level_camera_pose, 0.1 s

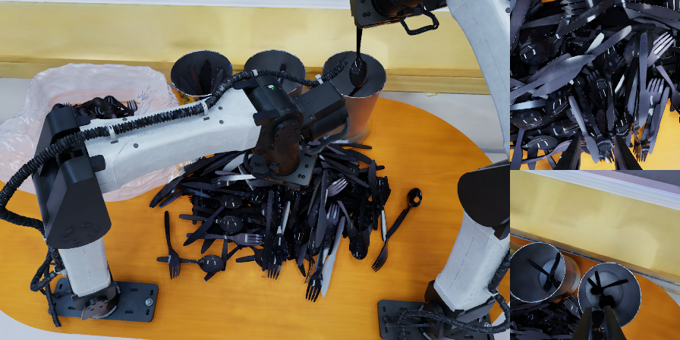R 172 396 519, -15 76 63, 97 0 23, 10. L 47 591 312, 13 98 14, 94 -8 -34, 28. Camera 711, -2 87 49, 100 2 0
R543599380485576563597500523010 L512648328513598514594492466028

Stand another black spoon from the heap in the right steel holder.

R545598384482571568597500525000 L511650325505599513596499472027
